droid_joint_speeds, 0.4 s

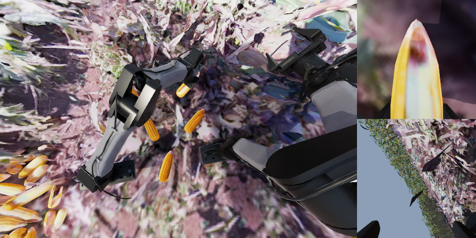R joints -54 72 48 1 -59 96, 316 -434 434, 97 12 -20, -23 43 -87, 80. L joints -47 151 120 -31 2 2, 409 -193 126, 29 -35 -89, -77 -64 1, 50. Camera 48 -14 715, 24 -11 -96, -18 -98 7

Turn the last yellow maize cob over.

[0.16, -0.19, -0.18, -0.14, -0.14, -0.15, 0.12, 0.08, -0.27, -0.19, -0.05, 0.24, -0.26, 0.58]
